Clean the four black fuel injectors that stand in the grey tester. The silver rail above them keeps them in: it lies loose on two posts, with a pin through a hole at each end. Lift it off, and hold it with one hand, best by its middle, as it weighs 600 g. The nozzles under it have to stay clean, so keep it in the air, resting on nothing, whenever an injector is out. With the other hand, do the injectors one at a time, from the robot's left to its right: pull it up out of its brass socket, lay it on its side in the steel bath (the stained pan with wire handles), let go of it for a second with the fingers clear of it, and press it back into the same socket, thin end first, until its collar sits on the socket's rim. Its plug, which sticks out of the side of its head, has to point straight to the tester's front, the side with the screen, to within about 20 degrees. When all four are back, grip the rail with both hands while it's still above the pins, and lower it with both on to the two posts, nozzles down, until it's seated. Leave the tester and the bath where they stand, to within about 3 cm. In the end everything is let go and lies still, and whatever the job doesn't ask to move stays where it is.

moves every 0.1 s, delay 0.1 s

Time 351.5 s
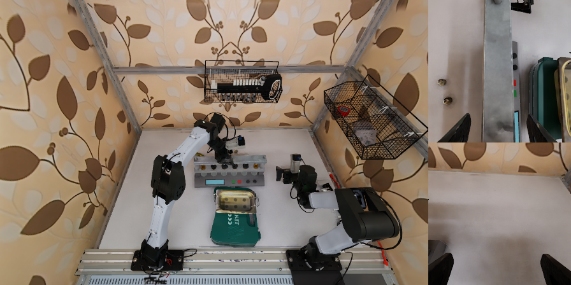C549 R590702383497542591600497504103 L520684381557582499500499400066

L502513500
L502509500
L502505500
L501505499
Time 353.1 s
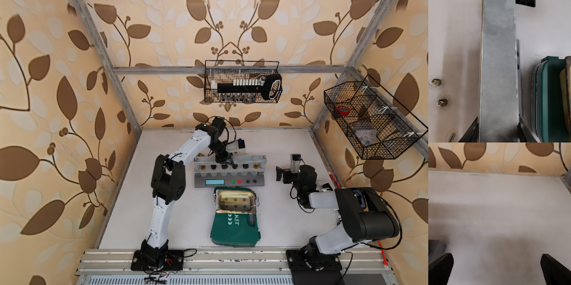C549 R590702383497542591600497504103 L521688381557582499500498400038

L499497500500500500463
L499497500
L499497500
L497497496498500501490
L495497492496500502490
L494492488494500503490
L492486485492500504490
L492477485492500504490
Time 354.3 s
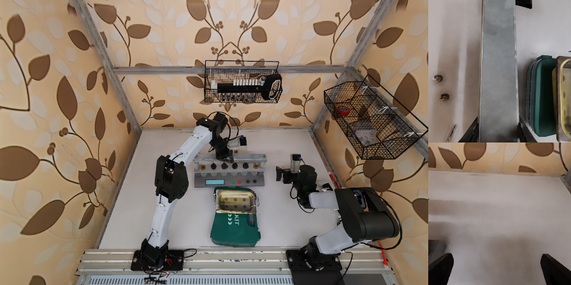C549 R590702383497542591600497504103 L521680381552586497501496400037

L505466502503502493490
L507478506503502493490
L507488506502502494490
L506492504501502494490
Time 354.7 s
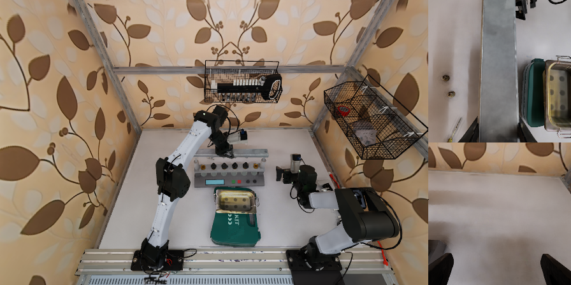C549 R590702383497542591600497504103 L520674380552585497501496400037

L506491504502502494490
L507488505503502493490
L507487506504502493490
L507488506504501493490
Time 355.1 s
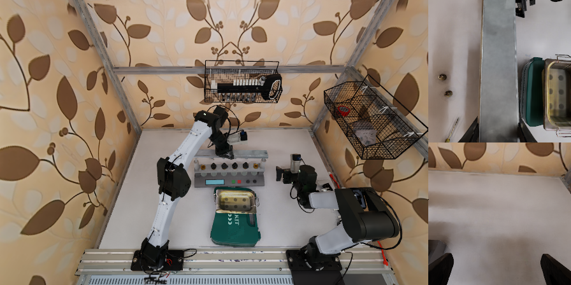C549 R590702383497542591600497504103 L520674380552586497501496400037

L507490505503501493490
L506492503502501494490
L505494501501501496490
L503495499
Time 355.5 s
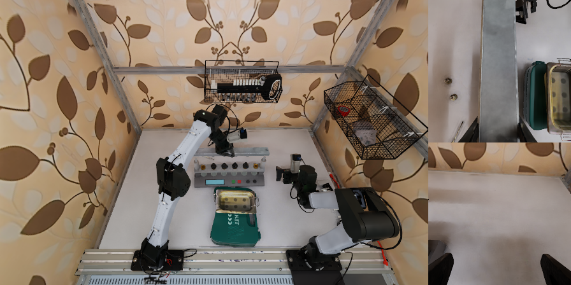C549 R590702383497542591600497504103 L521672381556583498500498400037

L501497499
L501497499
L500498499
L500498499
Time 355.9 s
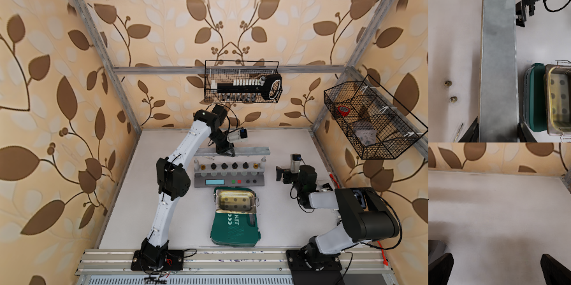C549 R590702383497542591600497504103 L522672381556583498500497400037

R497497497500500500460 L494498504501498500490
R494494494500500500460 L488498508500497500490
R489488487501501500460 L476498516500493500490
R485482480502501500473 L465498522500491500490
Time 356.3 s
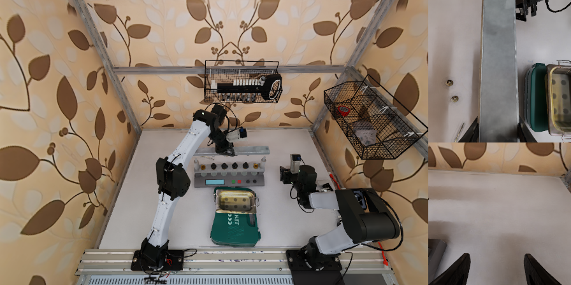C549 R589701382497542591600497505054 L520672383557582499502497400037

R488484480501502501482 L467498521500491501490
R487484478500504501495 L466498519500491501490
R485486475499505501500 L468497517500492501490
R482488472499505500500 L469497515500492501490
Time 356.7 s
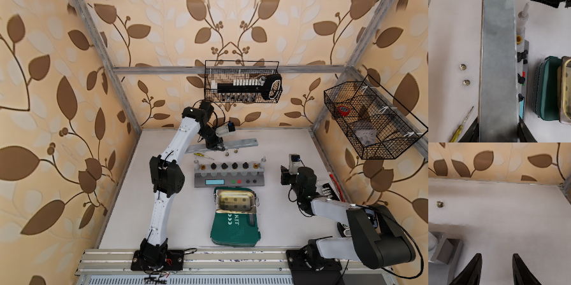C549 R582692376496538593600497505037 L508672391557582506513497401037

R480489473499506500500 L467497515500491501490
R477493476498508500500 L462497517500490501490
R479497480497508500500 L464497515500491501490
R477497487498509500500 L463496513500491501490
